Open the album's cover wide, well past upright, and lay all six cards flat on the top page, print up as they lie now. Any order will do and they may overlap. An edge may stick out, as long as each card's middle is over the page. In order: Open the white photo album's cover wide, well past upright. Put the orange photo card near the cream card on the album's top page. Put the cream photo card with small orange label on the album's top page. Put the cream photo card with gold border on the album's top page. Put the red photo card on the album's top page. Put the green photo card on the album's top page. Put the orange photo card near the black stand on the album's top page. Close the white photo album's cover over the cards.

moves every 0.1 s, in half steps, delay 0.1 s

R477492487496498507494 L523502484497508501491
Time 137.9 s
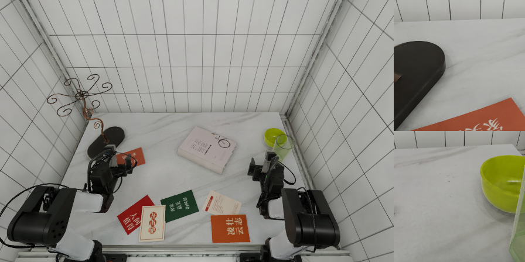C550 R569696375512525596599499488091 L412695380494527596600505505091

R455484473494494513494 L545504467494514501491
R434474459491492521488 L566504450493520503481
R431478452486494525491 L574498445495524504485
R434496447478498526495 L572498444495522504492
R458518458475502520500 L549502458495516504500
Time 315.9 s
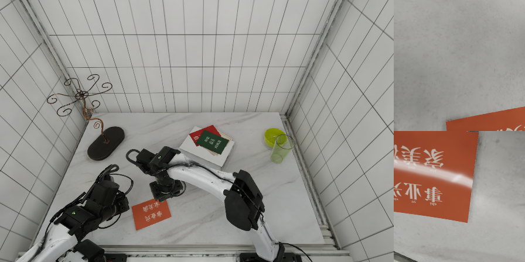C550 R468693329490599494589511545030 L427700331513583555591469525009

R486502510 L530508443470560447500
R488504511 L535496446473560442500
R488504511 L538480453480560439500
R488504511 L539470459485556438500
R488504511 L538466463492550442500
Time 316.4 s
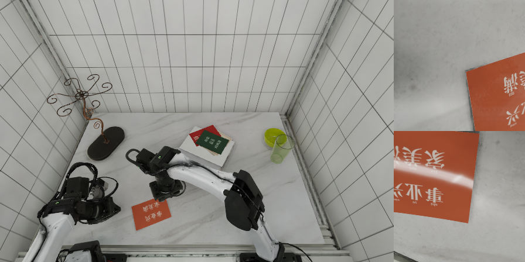C550 R468692329490599494589512545030 L422703322542586529586452518009

R488506511 L537466469497542450500
R489506510 L531468475501534455500
R489506510 L526468479503526459500
R489506510 L522470481499522461500
R489506510 L523472484498518463500
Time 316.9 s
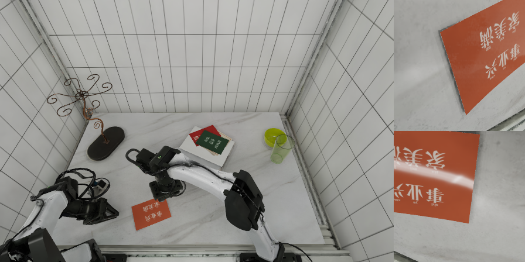C550 R468692329490599494589512545030 L423701317564576511576436508009

R489506510 L520472487499514466500
R489506510 L518474490497510467500
R492506509 L520476494499506473500
R493506507 L522478500501502477500
R493506507 L521480501501498479500
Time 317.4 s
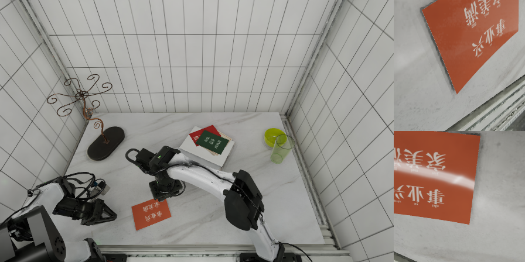C550 R468692329490599494589512544030 L422700315572570502570428503009

R493506507 L519482503500496481500
R493506507 L520482506500494481500
R493506507 L520484506499494483500
R494504506 L520484506499494483500
R496502507 L520484506499494483500
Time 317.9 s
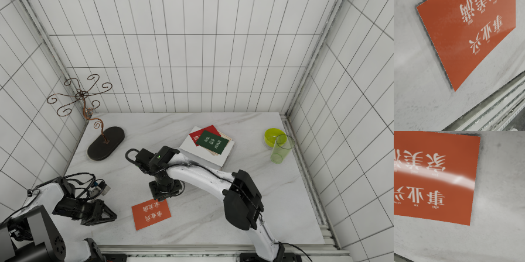C550 R468693329490599494589512544030 L422699314572569501569428501009

R496502507 L520484506499494483500
R497502505 L520484506499494483500
R497502505 L520484506499494483500
R497502505 L516486505498494484500
R497502505 L514488504499494487500
R497502505 L508492503498496492500
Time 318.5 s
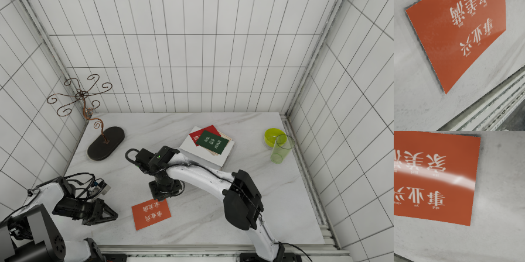C550 R468693329490599494589512544030 L424698315575566502566425503009

R497502505 L506494502500498493500
R497502505 L504496501
R495502504 L504496501
R496502502 L504496501
L503498502
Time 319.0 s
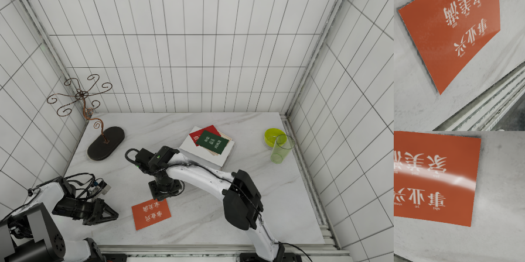C550 R467693330490599494589512544030 L424698315576564502564424503009

L503498502
L503498502
L503498502
L503498502
L503498502
L503498502
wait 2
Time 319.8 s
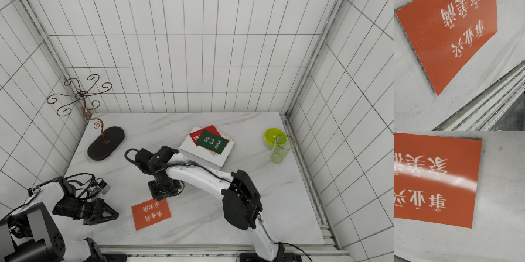C550 R467693330490599494589512543030 L425697315577563503563423503009

hold
hold
R499524502 L511520502
R498546503 L521540504
R498576503 L531564508
R498592503 L533576512
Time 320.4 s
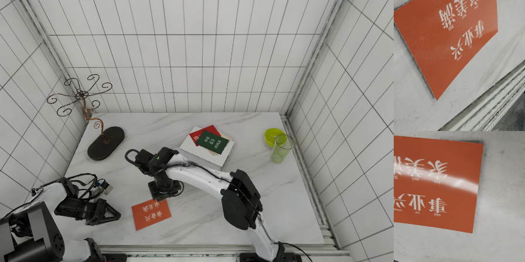C550 R467696330489599494589512543030 L427700315578563501563422503009

R492584505 L525570521502494504500
R488578507 L515564524507492504500
R487572508 L509558527507492504500
R491562506 L505552522505494503500
R497552505 L501544517505496503500
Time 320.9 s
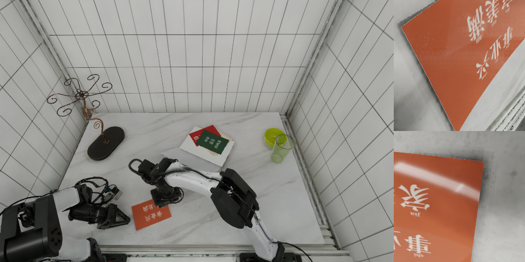C550 R466711330491599494589511543030 L432712315578563500563422504009

R499538502 L496538514506496506500
R502530501 L493534510505498508500
R506532499501498498500 L490536505504500512500
R511534498 L483540501504502517500
R513532494499498494500 L488534500504502517500
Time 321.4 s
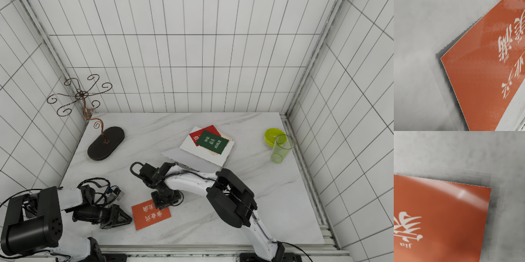C550 R465717331489599495589512543030 L432717317577563502563422504008

R516528494497498493500 L491534499502504518500
R513524494497498493500 L499530504502504516500
R513524494497498493500 L507528507502502516500
R513524494497498493500 L512526510503500514500
R513524494497498493500 L513522513504498512500
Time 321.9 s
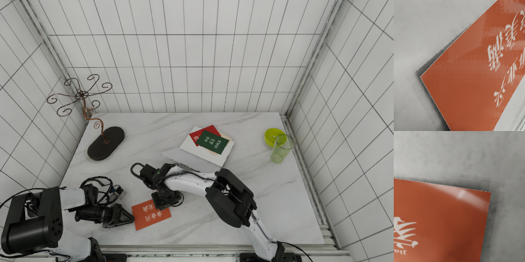C550 R465718331489599494589512543030 L435717318579562502561421502008

R509522494498498496500 L506522513503498514500
R504522493 L501522513503498514500
R497520491497498501500 L499522509504498512500
R491518492498498503500 L495522508506498513500
R484516487497496505500 L491522506506500513500
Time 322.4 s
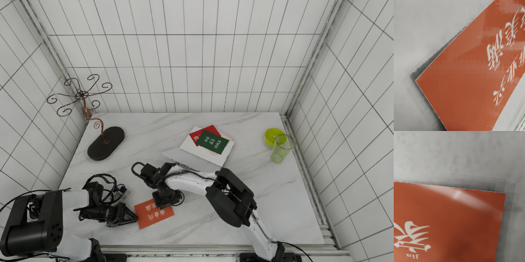C550 R466718332490599495590511543030 L438717319579562502561421504007

R478514486497496508500 L491522506507500514500
R475514486496496509500 L491522506507502514500
R473514487496496509500 L491522506507502514500
R469512485495494511500 L491522506508502513500
R469512485495494511500 L491522506508502513500
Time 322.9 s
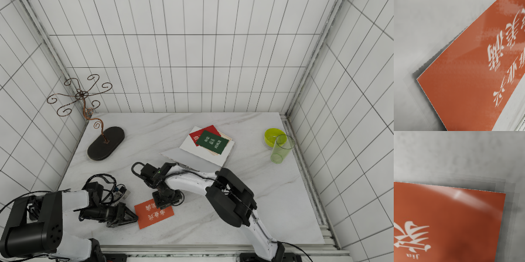C550 R466718332490599495590511543030 L438717319579562502562421505007

R469512485495494511500 L491522506508502513500
R469512485495494511500 L491522506508502513500
R469512485495494511500 L491522506507502514500
R469512485495494511500 L491522506507502514500
R469512485495494511500 L491522506508502513500
R469512485495494511500 L491522506508502513500
R469512485495494511500 L491522506508502513500
R463500483496494514500 L491522506508502513500
R456488483497492515500 L491522506508502513500
R450476484506492520500 L491522506508502513500
R446464484514492526500 L491522506508502513500
R445460486528496535500 L491522506508502513500
R445454486537500543500 L491522506508502513500
R442450486538508548500 L491522506508502513500
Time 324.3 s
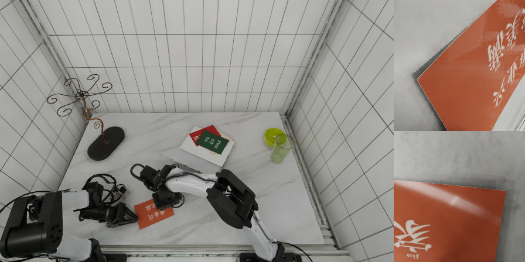C550 R466718331489599502590509543031 L438717319579562502562421505007

R439446494536516555500 L491522506507502514500
R437438502527518561500 L491522506507502514500
R437430505518516564500 L491522506507502514500
R437422505507510566500 L491524506507502514500
R441416502501502568500 L490524505506502513500
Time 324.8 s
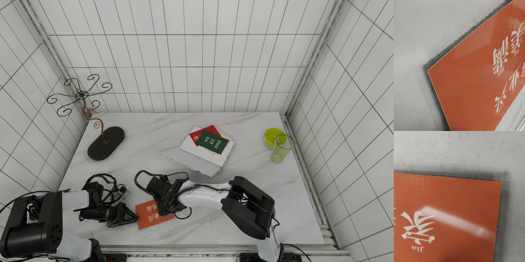C550 R467717329475595518592517536031 L438717319579562502562421505007

R443414499493498569500 L491526503506502513500
R446412496490494570500 L491526503506502513500
R445416493487494571500 L491526503506502513500
R446420488486492572500 L492526502506502513500
R446422488485494574500 L492526502506502513500
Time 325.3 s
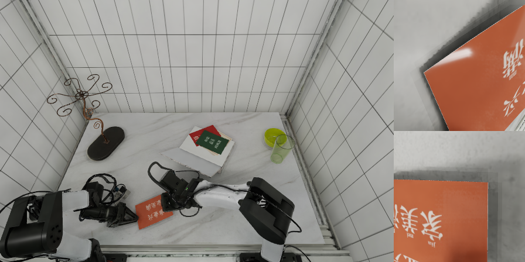C550 R466710330451586514585544529031 L438717319579562502561421505007

R449422491485494574500 L490526501503502514500
R460424495486498569500 L488526500502500516500
R466426501488500566500 L488526500502500516500
R469430499494498553486 L488526500502502516500
R472432499499496545486 L488526500502502516500
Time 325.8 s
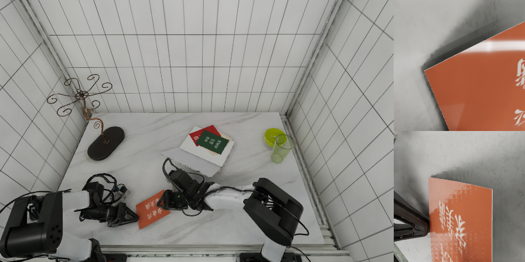C550 R461705328426567505566572520028 L438717319579561503561421504007

R478438500504496534482 L488526500502502516500
R486448500505498525489 L488526500502502516500
R491456499507498519500 L487526498502502516500
R495462497506498516500 L487526498502502516500
R497464498507498514500 L487526498502502516500
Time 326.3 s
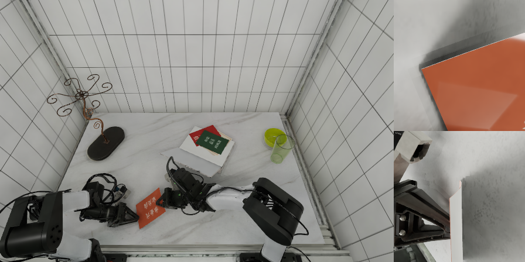C550 R458702328419558504558580518004 L438717319579561503561421504007

R498466496508496513500 L487526501502502516500
R499462497508496513496 L486522500502502516500
R499458497508496513500 L485514497501500513500
R503440499507496512500 L477488495501500513500
R506424502506498513500 L470462490502500511500
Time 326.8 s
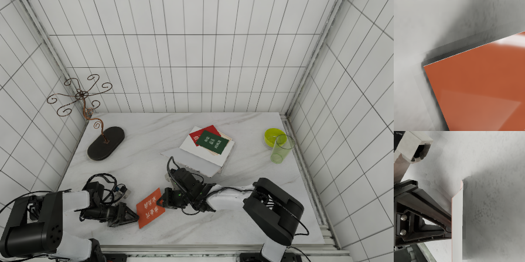C550 R458701328419558504558580518000 L438717319579561503561421504007

R509408504507498514500 L464436486502500508500
R510402507508498513500 L468416484499502502500
R508420503506496509500 L479432477496504499500
R506440499505496508500 L490452472492506497500
R505462496504494505500 L499474473494506498500
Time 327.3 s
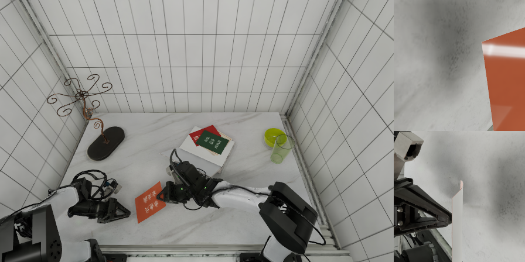C550 R460690330417555505555581518001 L432706319577564506564423503007

R504472493506494506500 L499484483
R501468496507496507500 L498490492
R498464499509496508500 L497492498
R498462499510496511500 L494492501
R497462501510496511500 L496492502
